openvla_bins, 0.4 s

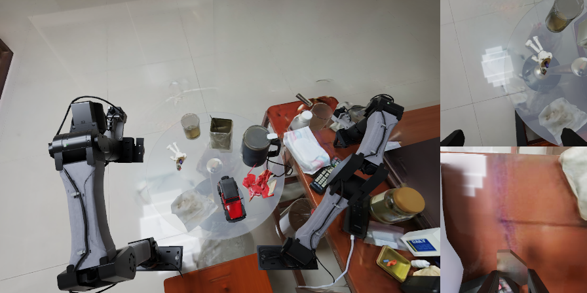R 473 -10 893, -12 38 92, 95 -22 21, 29. L -280 12 673, -1 5 100, 100 -1 1, 92. Camera 898, 2 -48 -87

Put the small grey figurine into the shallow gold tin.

127 142 112 145 157 176 68 128 128 128 128 128 128 255
